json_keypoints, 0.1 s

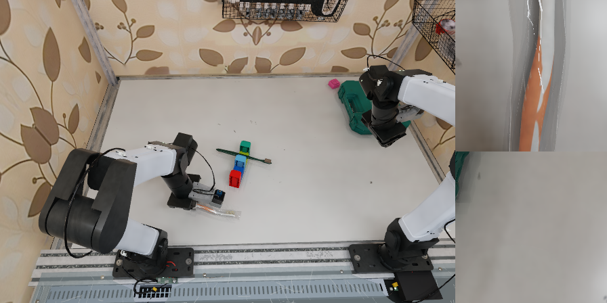R 319 -347 123, 12 -41 -90, -96 -28 0, 58. L 162 214 14, -5 -21 -98, -96 26 0, 20. Camera -175 122 748, 58 -1 -81, -2 -100 0
{"right": {"points": [304.6, -298.2, 231.3, 356.4, -336.6, 122.8, 281.2, -358.3, 122.8]}, "left": {"points": [167.9, 238.8, 131.2, 142.2, 219.4, 13.9, 181.2, 208.8, 14.0]}}

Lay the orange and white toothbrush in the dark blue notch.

{"right": {"points": [304.7, -298.1, 231.3, 356.7, -336.5, 122.8, 280.9, -358.4, 122.9]}, "left": {"points": [167.5, 239.2, 132.6, 151.0, 218.2, 15.2, 170.3, 212.9, 15.2]}}
